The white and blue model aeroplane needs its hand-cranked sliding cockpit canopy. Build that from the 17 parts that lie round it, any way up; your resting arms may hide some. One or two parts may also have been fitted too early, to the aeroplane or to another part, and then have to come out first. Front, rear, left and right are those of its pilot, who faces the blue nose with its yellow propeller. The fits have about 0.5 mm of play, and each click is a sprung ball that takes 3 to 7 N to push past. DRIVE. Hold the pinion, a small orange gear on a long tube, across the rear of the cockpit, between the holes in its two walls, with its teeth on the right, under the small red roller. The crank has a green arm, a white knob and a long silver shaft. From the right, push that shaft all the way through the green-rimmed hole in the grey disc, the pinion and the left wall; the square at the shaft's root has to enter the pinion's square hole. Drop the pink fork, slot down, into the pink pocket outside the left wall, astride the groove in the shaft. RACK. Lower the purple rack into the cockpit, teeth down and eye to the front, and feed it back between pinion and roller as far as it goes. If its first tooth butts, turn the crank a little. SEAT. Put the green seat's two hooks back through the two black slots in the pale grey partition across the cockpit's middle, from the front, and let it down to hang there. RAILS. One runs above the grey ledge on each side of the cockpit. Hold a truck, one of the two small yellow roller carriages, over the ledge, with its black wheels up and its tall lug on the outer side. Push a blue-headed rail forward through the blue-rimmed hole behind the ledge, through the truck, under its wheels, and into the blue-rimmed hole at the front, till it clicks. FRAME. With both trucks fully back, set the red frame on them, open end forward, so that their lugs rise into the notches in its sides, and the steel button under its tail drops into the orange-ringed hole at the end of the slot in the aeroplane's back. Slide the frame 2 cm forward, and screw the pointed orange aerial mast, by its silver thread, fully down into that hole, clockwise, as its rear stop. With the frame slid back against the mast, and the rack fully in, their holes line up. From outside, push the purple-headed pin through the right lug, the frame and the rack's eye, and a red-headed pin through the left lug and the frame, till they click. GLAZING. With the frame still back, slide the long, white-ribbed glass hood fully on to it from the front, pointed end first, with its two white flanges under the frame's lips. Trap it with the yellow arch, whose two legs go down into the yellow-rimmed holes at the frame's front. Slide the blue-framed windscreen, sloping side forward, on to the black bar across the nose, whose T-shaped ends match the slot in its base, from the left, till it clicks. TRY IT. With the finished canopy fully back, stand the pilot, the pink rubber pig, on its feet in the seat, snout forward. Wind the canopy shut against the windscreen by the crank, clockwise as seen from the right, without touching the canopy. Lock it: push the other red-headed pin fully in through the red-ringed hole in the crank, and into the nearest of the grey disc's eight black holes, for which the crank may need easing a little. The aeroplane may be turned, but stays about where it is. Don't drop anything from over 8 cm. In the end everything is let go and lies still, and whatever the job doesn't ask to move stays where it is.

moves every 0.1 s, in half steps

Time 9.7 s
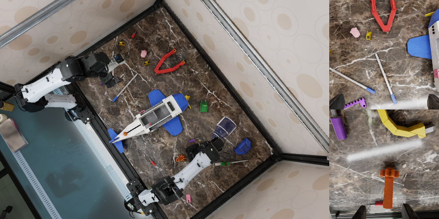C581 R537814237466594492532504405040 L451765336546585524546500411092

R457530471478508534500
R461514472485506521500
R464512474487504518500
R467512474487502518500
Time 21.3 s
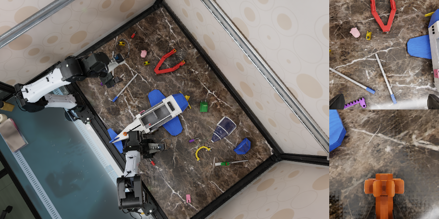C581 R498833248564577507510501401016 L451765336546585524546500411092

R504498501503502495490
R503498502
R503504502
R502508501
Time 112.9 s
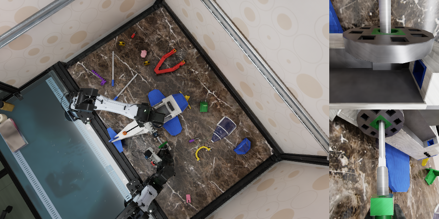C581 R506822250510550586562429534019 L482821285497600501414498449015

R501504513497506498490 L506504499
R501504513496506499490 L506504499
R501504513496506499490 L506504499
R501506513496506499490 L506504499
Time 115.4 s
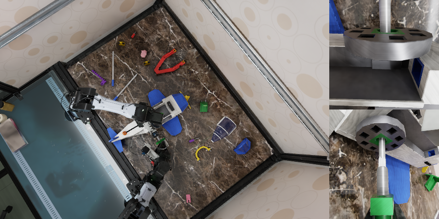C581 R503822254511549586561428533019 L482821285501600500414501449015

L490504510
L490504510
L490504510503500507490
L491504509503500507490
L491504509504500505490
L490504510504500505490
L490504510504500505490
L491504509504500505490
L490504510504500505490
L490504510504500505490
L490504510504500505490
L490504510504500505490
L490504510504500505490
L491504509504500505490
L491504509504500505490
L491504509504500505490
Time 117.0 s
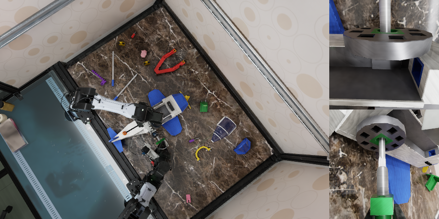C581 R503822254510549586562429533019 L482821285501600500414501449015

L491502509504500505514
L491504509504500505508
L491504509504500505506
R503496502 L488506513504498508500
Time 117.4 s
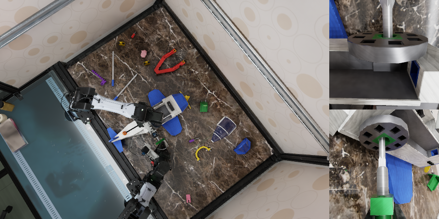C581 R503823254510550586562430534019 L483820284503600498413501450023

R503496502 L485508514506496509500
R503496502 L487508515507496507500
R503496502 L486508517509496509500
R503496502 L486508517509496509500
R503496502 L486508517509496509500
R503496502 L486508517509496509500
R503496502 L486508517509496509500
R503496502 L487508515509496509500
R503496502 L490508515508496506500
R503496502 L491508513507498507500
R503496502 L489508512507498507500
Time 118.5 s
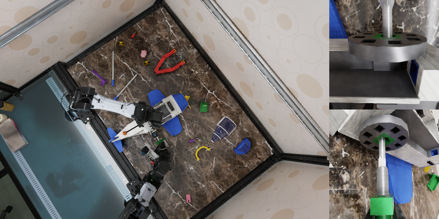C581 R503823254510550586562430534019 L483820284503600497413501450023

R503496502 L489508512507498507500
R503496502 L489510512507498507500
R503496502 L491510513508498506500
R503496502 L491510513508498506500
R503496502 L490510510505498506500
R503496502 L490510510505498506500
R503496502 L490510510505498506500
R503496502 L490510510505498506500
R503496502 L490510510505498506500
R503496502 L490510510505498506500
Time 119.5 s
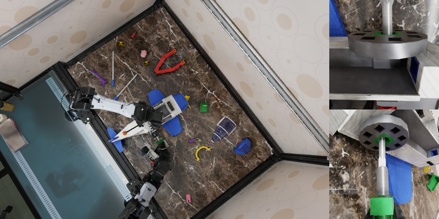C581 R503823254510550586562429534019 L482820285502600498414501450023

R503496502 L491510509504498505500
R502496501 L494510505
R502496501 L495510504
R502496501 L496508502
L494508501
L496508502
R502496501 L497508500
L496510499
L497500500
L497492500
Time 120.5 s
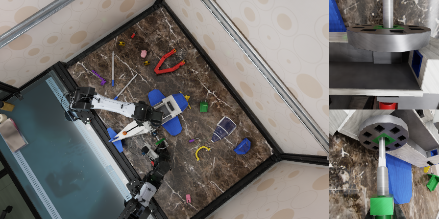C581 R503823254510550586562429534019 L482820286501600500414501449023

L497476500
L496460499
L492440497500496500500
L486424495498492496500
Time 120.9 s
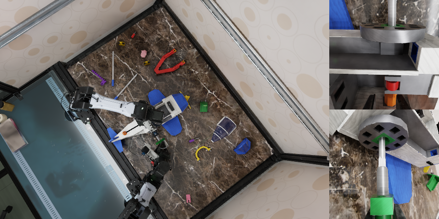C581 R503823254510550586562429534019 L483814286502600500414502449023

L475410487493482483486
L468400479488474469486
L455408470480464456491
L451426465471458447500
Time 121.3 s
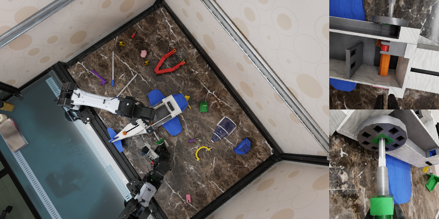C581 R503822254510550586561429534019 L476799286517599497423511437005

L451476458460454442500
L461508455453452435500
L483536458455460443500
L506540460459468451500
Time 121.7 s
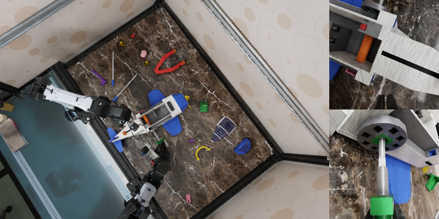C581 R503822254510550586561429534019 L462804284540591489441516421004

L534524466469480461500
L538518471479488470500
L536502474485496477500
L529500477488500482500
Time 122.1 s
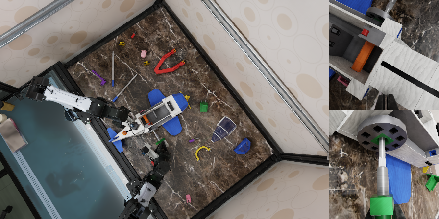C581 R503822254510550586561429534019 L465808282550585485449515415004

L518502481492502487500
L512504484494502491500
L509504484495502494500
L506504485495502494500
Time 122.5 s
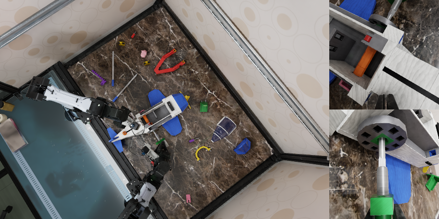C581 R503822254510550586561429534019 L466808281552584485450515415004

L505506486496502495500
L505506486496504495500
L505506486496504495500
L503506485496504495500
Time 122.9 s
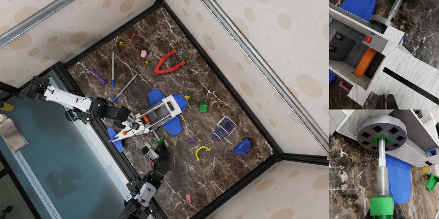C581 R503822254510550586561429534019 L466808281553584484451515414004

L503506485496504495500
L503506485496504495500
L505504486496504495500
L505504486496504495500
L503504485496504495500
L503504485496504495500
L503504485496504495500
L503504485498504496500
L503504485496504495500
L504504488
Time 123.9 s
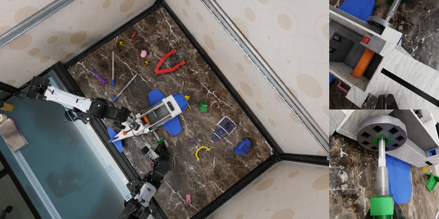C581 R503822254510550586562429534019 L466808281553583484450515415004

L504504491
L504502491
L504502491
L503502492
L503502492
L501502491
L501502491
L501502491
L507508490
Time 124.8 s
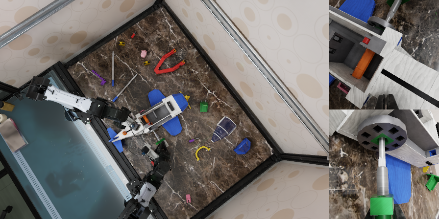C581 R503822254510550586562429534019 L467808281553583484450515415004

L507508490
L504506491
L503506492
L515524486
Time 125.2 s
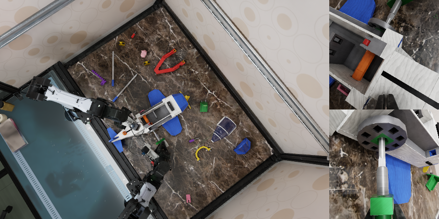C581 R503822254510550586562429534019 L467808281554582484450516415004

L518530486
L517530487
L508522489
L501524491
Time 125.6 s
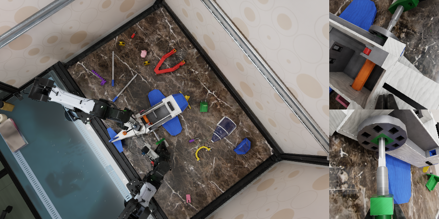C581 R503822254510550586562429534019 L471810279557581483451516415003

L497526493500502507500
L497530493500502507500
L497534493501502508500
L495534494500502510500
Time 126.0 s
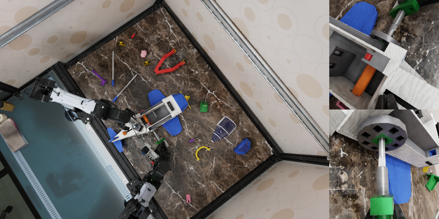C581 R503822254510550586562429534019 L472810279558579482451517414003

L493538495502502511500
L491542496502502511500
L489544495502502514500
L488548496502502514500
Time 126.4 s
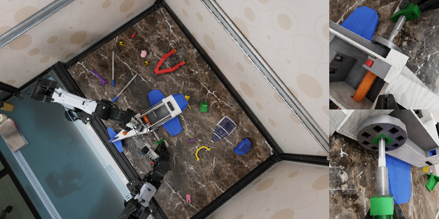C581 R503822254510550586562429534019 L474810278560578482451517414003

L485550497504502515500
L483552500503502517500
L483554500504502518500
L484554498504502518500
L484556498504502518500
L484552498503502517500
L484550498504502515500
L484550498504502515500
R500500497 L484552498504502515500
R497498500497502500490 L484552498503502517500
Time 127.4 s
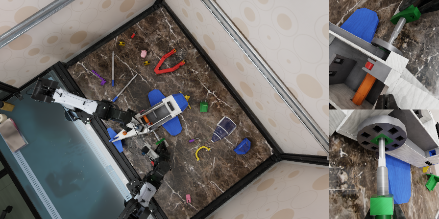C581 R503822254511550586562429534019 L475810278560578481451517414003

R493496503494504501490 L484552498504502515500
R491496506493506500490 L484552498504502515500
R492498504490508500490 L484552498504502515500
R495502504493506500490 L484552498504502515500
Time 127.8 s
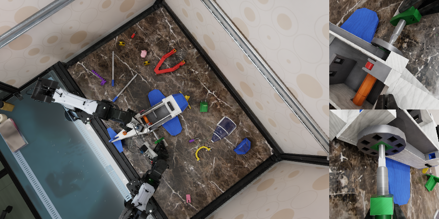C581 R501821255513552584561429535019 L475810278560578481451517414003

R499504502496504502490 L486552500504502515500
R503506500 L486552500504502515500
R503504500 L487552498504502515500
R503504500 L487552498504502515500
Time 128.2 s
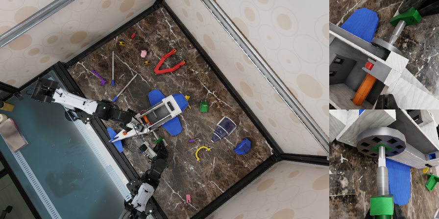C581 R501821255513553584562429535019 L475810278560578481451517414003

R503504500 L486552500504502515500
R503504500 L484552498504502515500
R503504500 L484552498504502515500
R503504500 L484552498504502515500
R501504498 L484552498504502515500
R501504498 L486552500504502515500
R501504498 L484552498504502515500
R501504498 L484552498504502515500
R501504498 L484552498504502515500
L486552500504502515500
L486552500504502515500
L487552498504502515500
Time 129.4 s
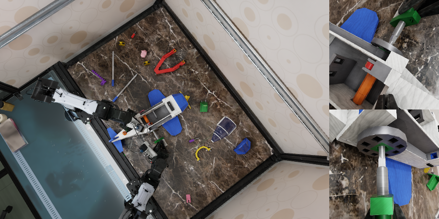C581 R501821255513553584562430535019 L475810278560578481451517414003

L487552498504502515500
L486552500504502515500
L484552498504502515500
R499500504 L484552498504502515500
R497498508 L484552498504502515500
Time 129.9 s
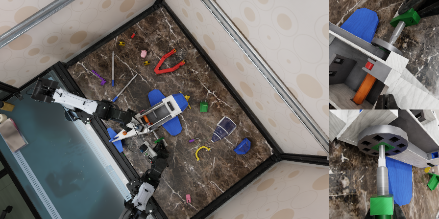C581 R501822255513554583563430535019 L475810278560578481451517414003

R495498511 L484552498504502515500
R491496516 L484552498504502515500
R490496517 L484552498504502515500
R490496520 L484552498504502515500
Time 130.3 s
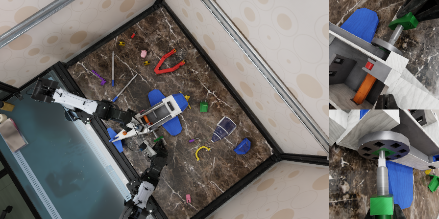C581 R500822257513554583563430535019 L475810278560578481451517414003

R490496520 L484552498504502515500
R490496520 L484552498504502515500
R491496516 L486552500504502515500
R490498515 L486552500504502515500
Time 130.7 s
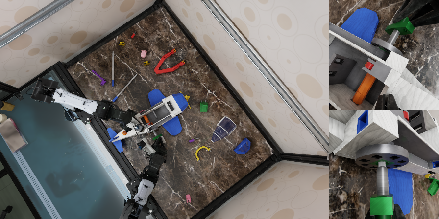C581 R499822260513553584562430535019 L475810278560578481451517414003

R491498516 L487552498504502515500
R490498517 L485552497504502515500
R490498517 L486552500504502515500
R500500500 L484552498504502515500
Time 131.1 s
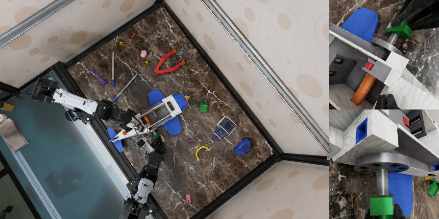C581 R498821261514553584563430534019 L475810278560578482451517414003

R500500500 L484552498504502515500
R500500497 L484552498503502517500
L484552498503502517500
R494500501493498510490 L484552498503502517500
R492500504486498522490 L484552498503502517500
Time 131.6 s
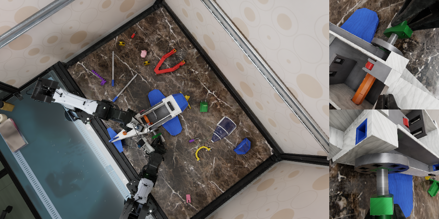C581 R498821261513554583564431535019 L475810278560578482451517414003

R488502506479498532490 L485552497503502517500
R488502506478498538490 L484552498503502517500
R487502505478498538490 L485554497503502517500
R485502504476500540490 L484554498503502517500
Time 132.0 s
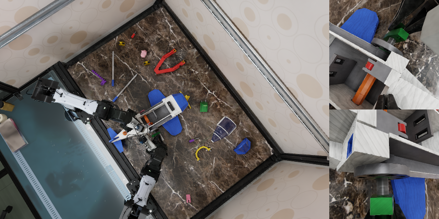C581 R497822263503564577574446542019 L475810278560578482452517414003

R486502502482500529490 L484554498503502517500
R489502502489498519490 L482554497503502517500
R490502500496498509490 L482554497503502517500
R492502501498498506490 L484554498503502517500
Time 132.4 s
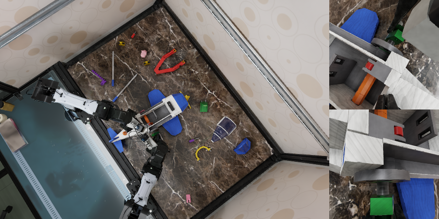C581 R496822264498568574578455543019 L475810278560578482452517414003

R500500500500500500490 L484554498503502517500
R500500500 L482552497503502517500
L482554497503502517500
L482552497503502517500
L482554497503502517500
L484552498503502517500
L482552497503502517500
L484552498503502517500
L484554498503502517500
L482554497503502517500
L482554497503502517500
L484552498503502517500
R501500498506500492490 L482552497503502517500
R500500503511500481490 L482552497503502517500
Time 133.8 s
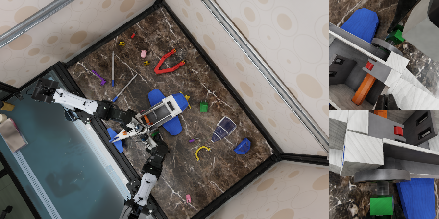C581 R496822264499567574577453543019 L475810278560578482452517414003

R498498506517500473490 L482552497503502517500
R497498508519500467490 L484554498503502517500
R500498507519502467490 L484554498503502517500
R500498507520500465490 L484552498503502517500
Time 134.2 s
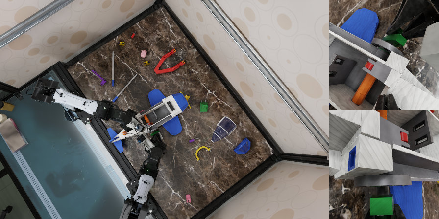C581 R496822265509559580569439538019 L475810278560578482452517414003

R500498507522500466490 L482552497503502517500
R501496506520500465490 L482554497503502517500
R502496504520502465490 L482554497503502517500
R502496504519502467490 L482552497503502517500
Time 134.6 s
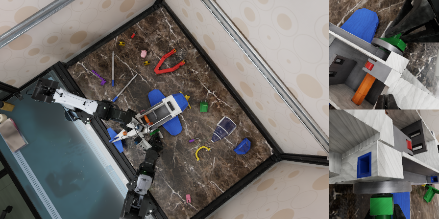C581 R495821266517548586558424531019 L475810278560578482452517414003

R503494502520502465490 L482552497503502517500
R504494501520502465490 L482552497503502517500
R504494501519502467490 L482552497503502517500
R504494501517502470490 L484554498503502517500
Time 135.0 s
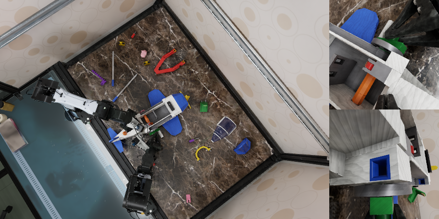C581 R495821267524536590545413522019 L475810278560578482452517414003

R503494502511502478490 L484554498503502517500
R503494502507502487490 L482554497503502517500
R503496502502502494490 L482552497503502517500
R502498501 L482552497503502517500
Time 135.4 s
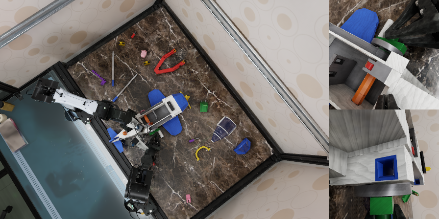C581 R495821267526532591540410520019 L475810278560578482452517414003

R500498503 L482552497503502517500
R502498504 L482554497503502517500
R502498504 L482552497503502517500
R501498506 L482552497503502517500
R500498507 L482554497503502517500
R499498509 L484554498503502517500
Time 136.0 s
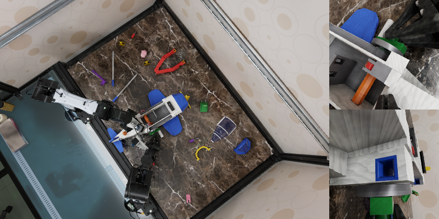C581 R495821267527532591540410519019 L475810278560578482452517414003

R500500500500500500490 L484554498503502517500
L482554497503502517500
L482554497503502517500
L482552497503502517500
L484552498503502517500
L482554497503502517500
L482554497503502517500
L484554498503502517500
L482554497503502517500
L482554497503502517500
L482554497503502517500
L482554497503502517500
R498500503 L482554497503502517500
R495500507 L484552498503502517500
R497500508 L482554497503502517500
R498500506 L482554497503502517500
R497500508 L484552498503502517500
R497500508 L484554498503502517500
R497500508 L482554497503502517500
R495500507 L482554497503502517500
R495500507 L484554498503502517500
R497500508 L482554497503502517500
R497500508 L482552497503502517500
R495500507 L482552497503502517500
R497500508 L484552498503502517500
R495500507 L482554497503502517500
R495500507 L482554497503502517500
R495500507 L484554498503502517500
R497500508 L482554497503502517500
R497500508 L482554497503502517500
R495500507 L482554497503502517500
R497500508 L482554497503502517500
R495500507 L484554498503502517500
R495500507 L484552498503502517500
R495500507 L482554497503502517500
R497500508 L482554497503502517500
R495500507 L482552497503502517500
R497500508 L484552498503502517500
R495500507 L484554498503502517500
R497500508500500500514 L482552497503502517500
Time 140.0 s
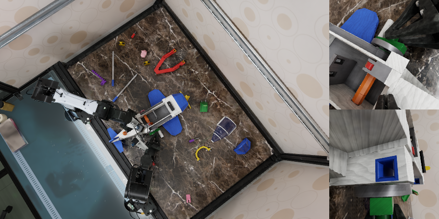C581 R495821267527532591540410519019 L475810278560577482452517414003

R497500508500500500512 L482554497503502517500
R495500507500500500511 L482552497503502517500
R493504503 L484554498503502517500
R493504503 L484554498503502517500
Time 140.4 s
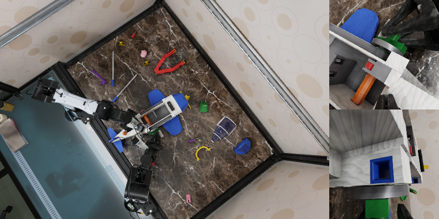C581 R496820267529531591539410518030 L475810278560577482452517414003

R493504503 L482554497503502517500
R493504503 L482554497503502517500
R493504503 L484552498503502517500
R493504503 L482552497503502517500
R493504503 L482554497503502517500
R493504503 L484552498503502517500
